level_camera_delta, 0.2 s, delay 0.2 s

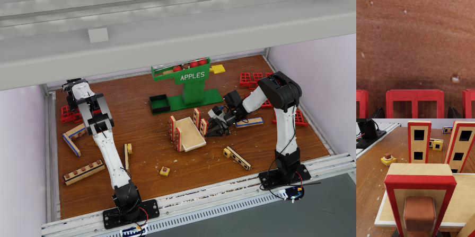R 129 1110 930, -88 27 -39, -41 -1 91, 31. L -433 1134 1104, -21 87 45, 90 0 43, 60. Camera 1164, 1 74 67, 100 -1 0

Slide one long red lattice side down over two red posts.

R500500500500500500469 L499496501500500500442
